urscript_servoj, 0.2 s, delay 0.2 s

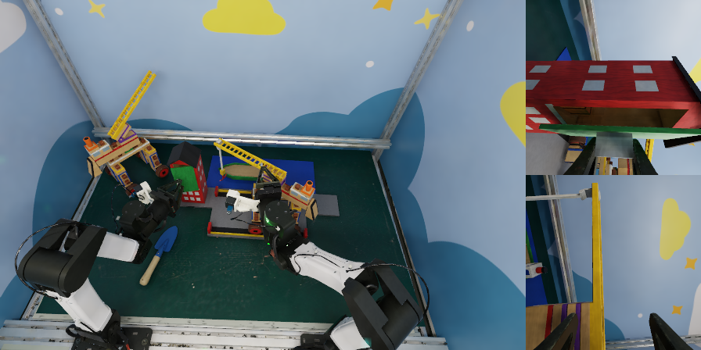R joints 41 85 42 45 29 -89, 387 -84 264, 98 19 4, -3 -3 100, 64. L joints -12 100 28 72 12 -91, 421 184 159, 92 -40 0, 0 1 100, 30. Camera -115 -76 901, 62 -1 -78, 3 -100 3
servoj([0.7175, 1.4766, 0.7354, 0.7842, 0.5059, -1.5609]) # right
rq_move(79) # right
servoj([-0.2104, 1.7399, 0.4854, 1.2566, 0.2177, -1.5817]) # left
rq_move(172) # left

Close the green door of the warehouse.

servoj([0.7199, 1.4753, 0.6938, 0.8039, 0.5085, -1.5707]) # right
servoj([-0.1739, 1.7852, 0.5338, 1.2487, 0.2721, -1.5921]) # left
rq_move(175) # left
